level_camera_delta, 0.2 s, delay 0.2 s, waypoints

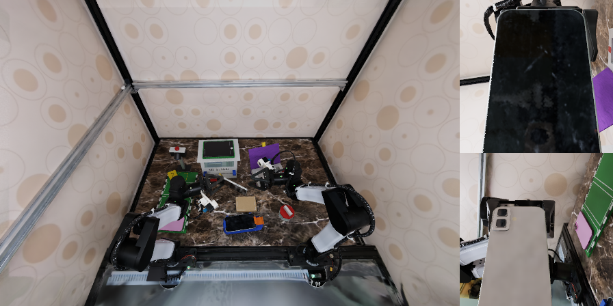R 106 684 409, -100 2 -6, 1 98 18, 94. L -40 666 392, 95 -3 30, -3 99 17, 71. Camera 887, 0 76 64, 100 0 0

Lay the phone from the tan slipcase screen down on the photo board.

R497488483499493504501 L500503502501496499489
